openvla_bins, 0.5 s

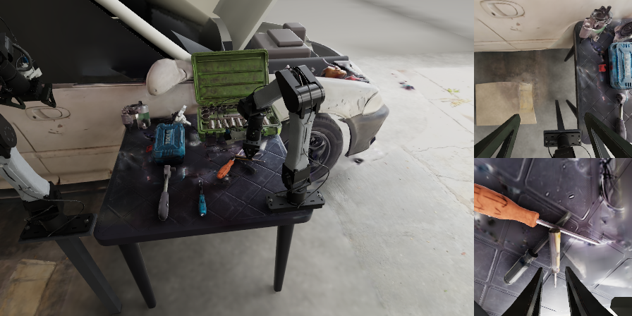R 51 -15 1106, -12 77 63, 12 -62 78, 34. L -649 -173 871, -5 42 90, 99 -8 9, 92. Camera 730, 0 -77 -64

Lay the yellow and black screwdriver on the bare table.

128 130 130 128 128 128 93 128 128 128 128 128 128 255
